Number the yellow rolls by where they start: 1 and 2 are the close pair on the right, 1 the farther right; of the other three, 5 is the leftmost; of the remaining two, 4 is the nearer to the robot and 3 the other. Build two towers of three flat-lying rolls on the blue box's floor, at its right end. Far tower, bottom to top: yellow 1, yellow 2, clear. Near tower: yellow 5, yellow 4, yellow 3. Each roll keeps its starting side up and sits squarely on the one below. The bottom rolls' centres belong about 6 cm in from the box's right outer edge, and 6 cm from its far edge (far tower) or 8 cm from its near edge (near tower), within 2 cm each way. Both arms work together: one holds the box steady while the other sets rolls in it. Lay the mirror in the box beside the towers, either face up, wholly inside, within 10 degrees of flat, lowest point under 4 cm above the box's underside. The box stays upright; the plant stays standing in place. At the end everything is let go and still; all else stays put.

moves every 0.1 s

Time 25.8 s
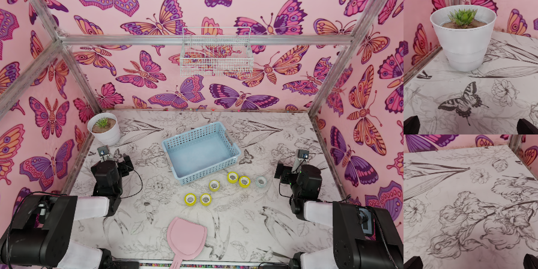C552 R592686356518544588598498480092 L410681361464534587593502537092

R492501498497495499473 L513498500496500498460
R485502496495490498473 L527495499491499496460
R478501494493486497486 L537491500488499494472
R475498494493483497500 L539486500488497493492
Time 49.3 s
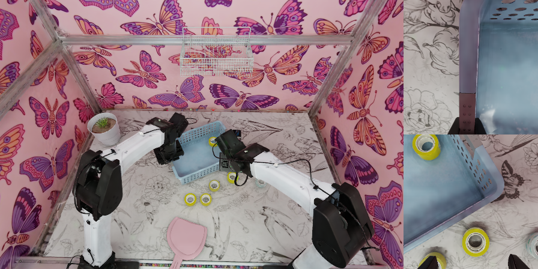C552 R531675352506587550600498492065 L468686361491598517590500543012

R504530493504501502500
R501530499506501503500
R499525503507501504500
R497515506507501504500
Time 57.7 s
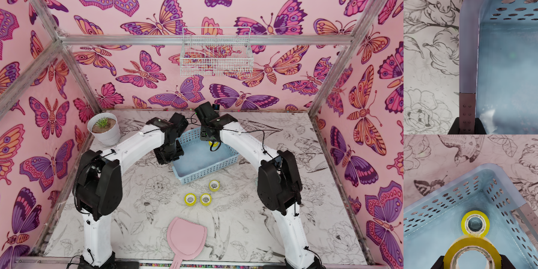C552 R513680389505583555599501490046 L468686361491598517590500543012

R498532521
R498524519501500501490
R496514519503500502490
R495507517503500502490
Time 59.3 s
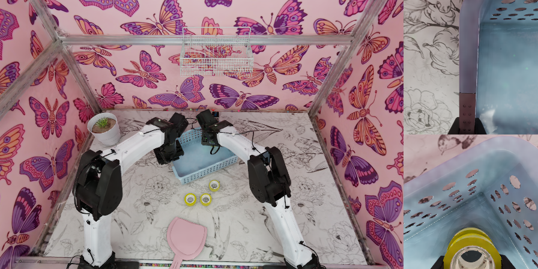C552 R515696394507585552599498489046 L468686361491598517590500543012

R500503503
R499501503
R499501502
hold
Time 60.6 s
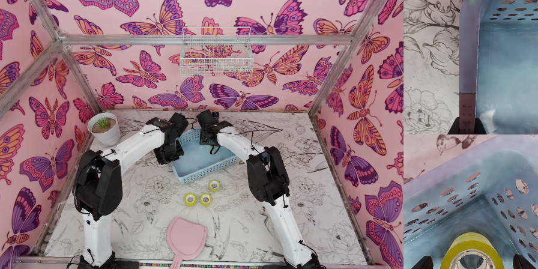C552 R515697395507585552599498489074 L468686361491598518590500543012

R499485500502500501500
R498474501504500503500
R497467502506500504500
R496460502507500504500
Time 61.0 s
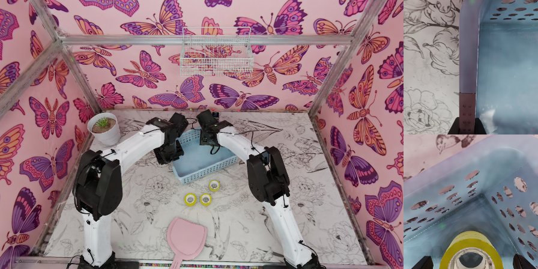C552 R515696395507585552599499489074 L468686361491598518590500543012

R498449495507500504500
R499442487507500504500
R506443477505500503500
R512448471503500502500
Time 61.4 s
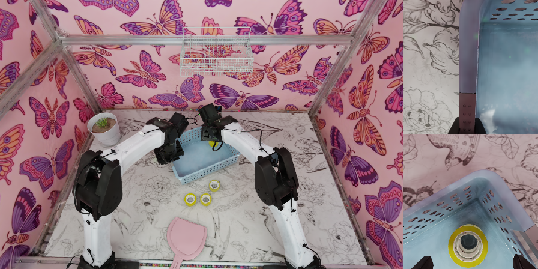C552 R517683393505583556599502489074 L468686361491598518590500543012

R518459467
R523468466500500500500
R527474466
R529474469
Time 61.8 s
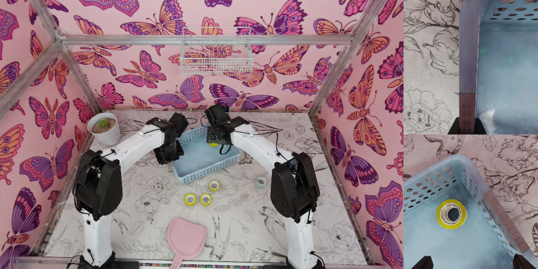C552 R523675382505584555599501489074 L468686361491598518590500543012

R530474470501500500500
R533475472
R533478471
R533488469501499500500
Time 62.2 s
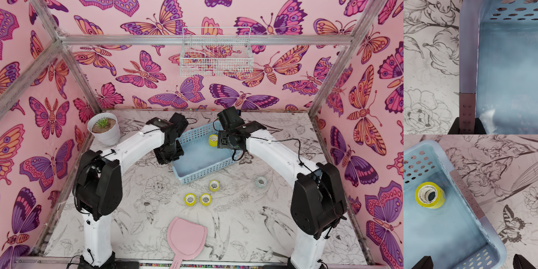C552 R533670372507584553599500488074 L468686361491598518590500543012

R531494470
R528504472
R526511474502499501500
R524514476503499502500
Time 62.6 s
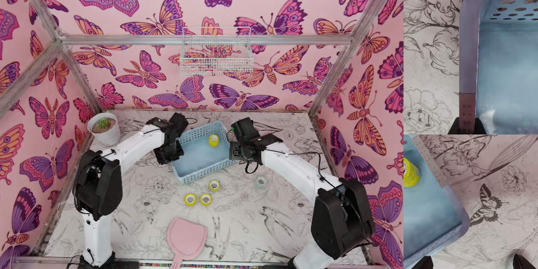C552 R544674361508586551599498488074 L468686361491598518590500543012

R523515479503499502500
R522516479504499502500
R521515481505498502500
R521516481505498502500
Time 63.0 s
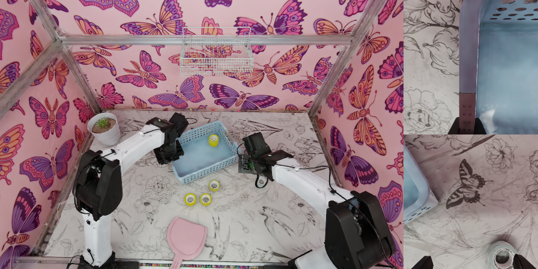C552 R552682351508587549599497488074 L468686361491598518590500543012

R521516481505498502500
R521516482505499502500
R517517486505499502500
R512517491505498502500
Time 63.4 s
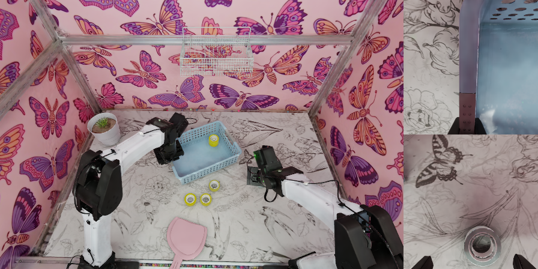C552 R560690343508587548599497488074 L468686361491598518590500543012

R508515495505498502500
R504507499506498502500
R500505503506499502500
R498504505506499502500
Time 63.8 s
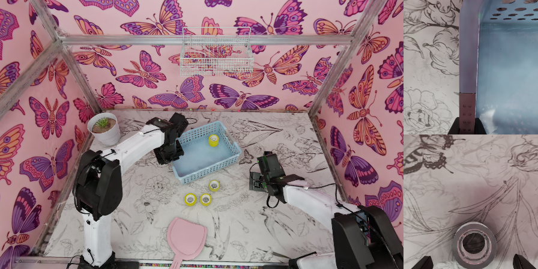C552 R562695341508587549599498489074 L468686361491598518590500543012

R498507505505499502500
R499510502503499501500
R500512501
R500511501
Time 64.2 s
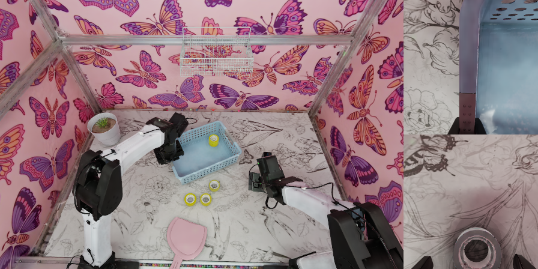C552 R561698343507586551599499490074 L468686361491598518590500543012

R500511501
R500511501
R500508500
R500505499
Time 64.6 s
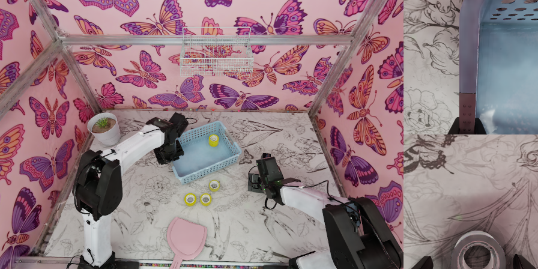C552 R561700343507586551599499490074 L468686361491598518590500543012

R500502499
R501503498
R501503498
R501503497
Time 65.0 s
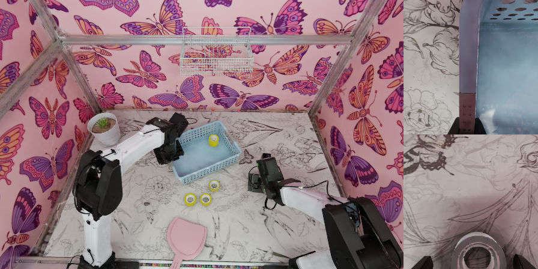C552 R561700343506585552599499490074 L468686361491598518590500543012

R500502498
hold
hold
hold
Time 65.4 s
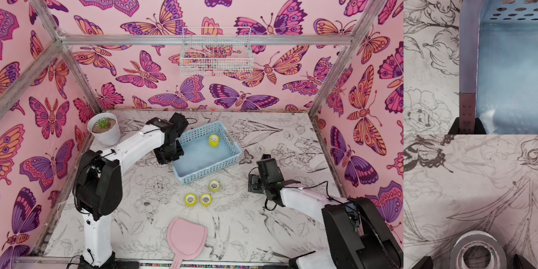C552 R561701343506585552599499490074 L468686361491598518590500543012

hold
hold
hold
R500499500500500500460
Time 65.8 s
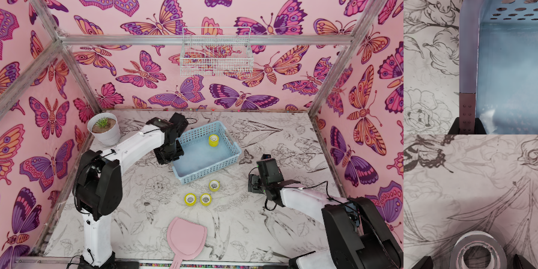C552 R561701343506585552599499490065 L468686361491598518590500543012

R500499500500500500460
R500499500500500500474
R500499500500500500486
R500499500500500500486
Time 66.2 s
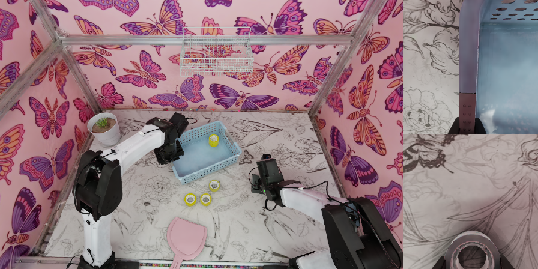C552 R561701343506585552599499490045 L468686361491598518590500543012

R500500499500500500486
R499484501
R497470503
R491458509
R485452516
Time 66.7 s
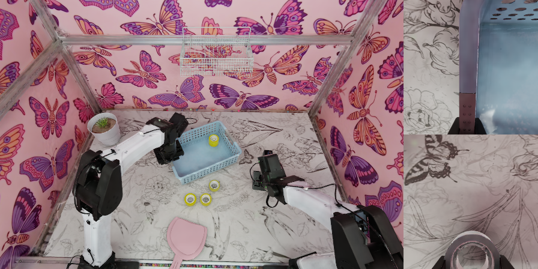C552 R561693345506584554599500490045 L468686361491598518590500543012

R478452520
R473452519499501500490
R473460520498502499490
R476471518497503498490
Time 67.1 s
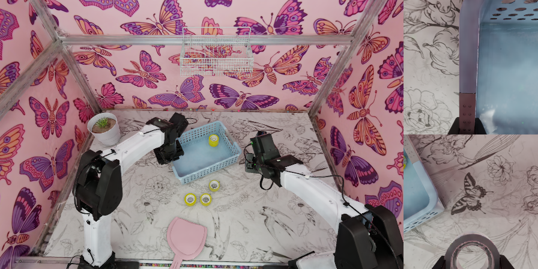C552 R551675354502582557600503493045 L468686361491598518590500543012

R477485518495504497490
R476490520495504497490
R473494524497504498490
R471497527499504498490
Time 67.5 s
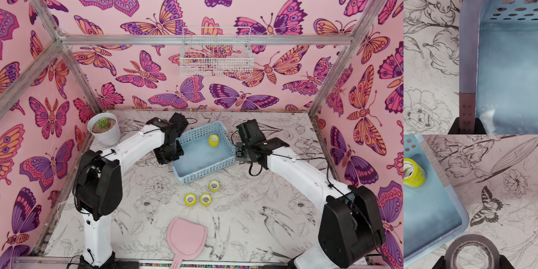C552 R543671361503584555600502492045 L468686361491598518590500543012

R470501528500503498490
R469503530500503499490
R469503531501503499490
R468504531501503499490
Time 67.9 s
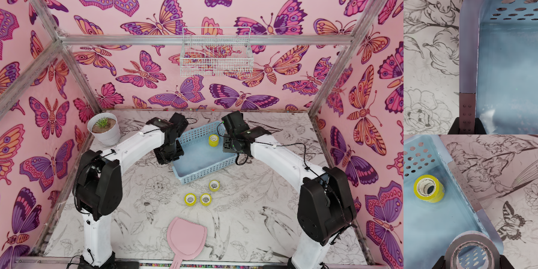C552 R532672372503584555600502492045 L468686361491598518590500543012

R468505531501503499490
R469507528501503499490
R479507520500503498490
R483507515500503498490
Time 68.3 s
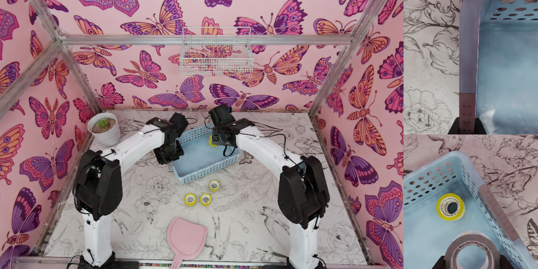C552 R523673380502583556600503492045 L468686361491598518590500543012

R485506513500503498490
R485506514501503498490
R486508512500503498490
R488508510500503498490
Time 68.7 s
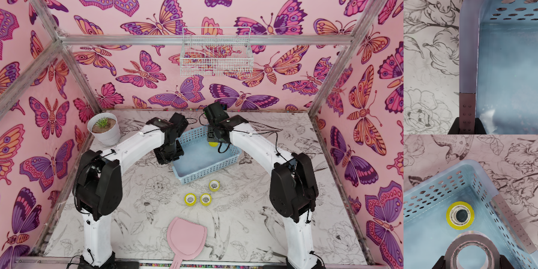C552 R519674384502583556600503491045 L468686361491598518590500543012

R490508509500502498490
R492507508
R492506507
R491506507
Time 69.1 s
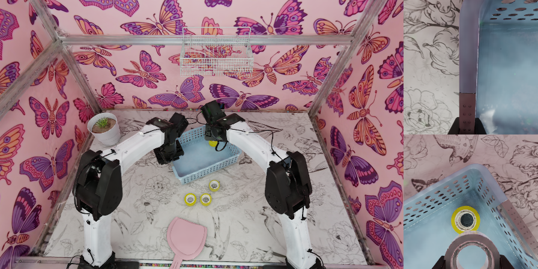C552 R517674386502583556600503491045 L468686361491598518590500543012

R491507507
R493507505
R496507503500502498490
R498507502500503498490
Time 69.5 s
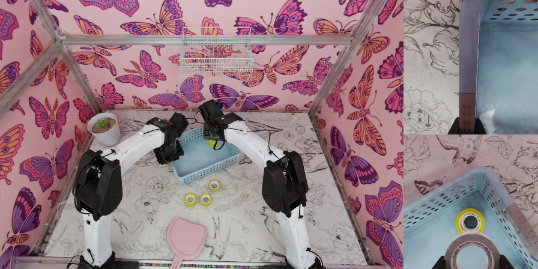C552 R515675388502583556600503491045 L468686361491598518590500543012

R498506502500502498490
R498506502500502498490
R497505503
R498505502
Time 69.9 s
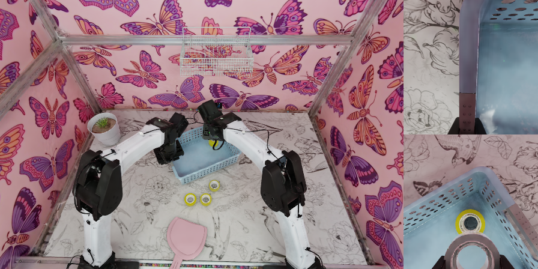C552 R515675388504583556599502490045 L468686361491598518590500543012

R499503501
hold
hold
hold
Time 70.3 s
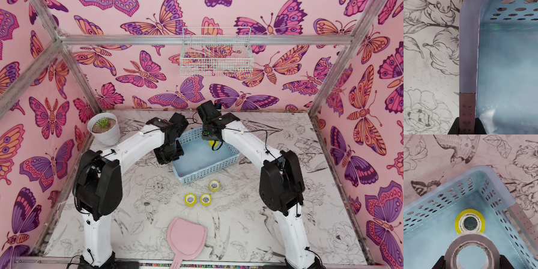C552 R515676388505583556599501489045 L468686361491598518590500543012

hold
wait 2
R498506506
R497511512501500500490
R497520516
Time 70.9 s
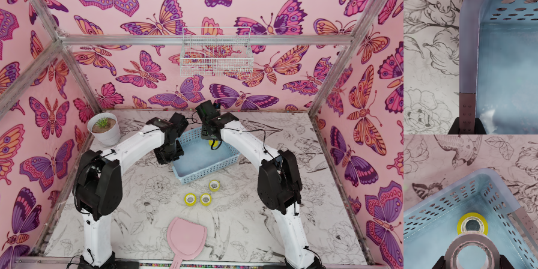C552 R514678390505583556599501489045 L468686361491598518590500543012

R500524517500500500490
R500522517
R500513516
R502508513501500501490
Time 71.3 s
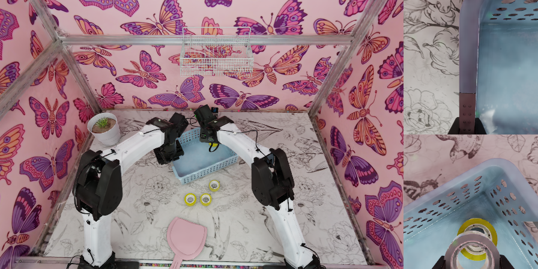C552 R513686392506584554599500489045 L468686361491598518590500543012

R503505510500499500490
R504506508
R504508504
R505510503498499499490
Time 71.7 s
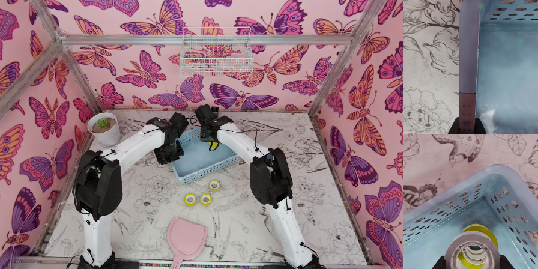C552 R513687394506584555599500489045 L468686361491598518590500543012

R505513503
R506515502497499499490
R506511502
R505506502
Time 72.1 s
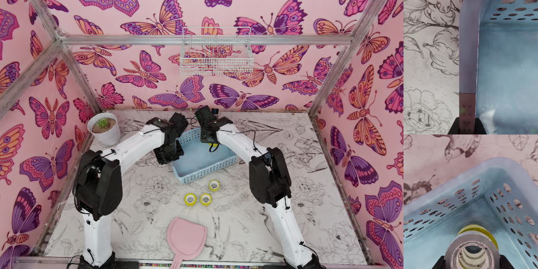C552 R514690394507584553599499488045 L468686361491598518590500543012

R504504502
R503504502
R503504501
R502504501
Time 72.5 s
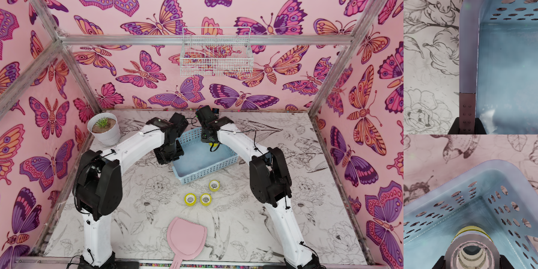C552 R515690395507584553599499489045 L468686361491598518590500543012

R501503500
R500503499
R499504498
R500503498
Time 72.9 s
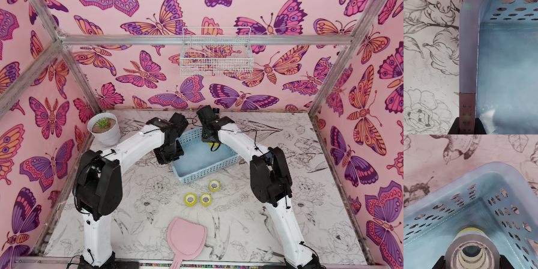C552 R515691395506585553599499489045 L468686361491598518590500543012

R500503498
hold
hold
hold
R500500499500500500522
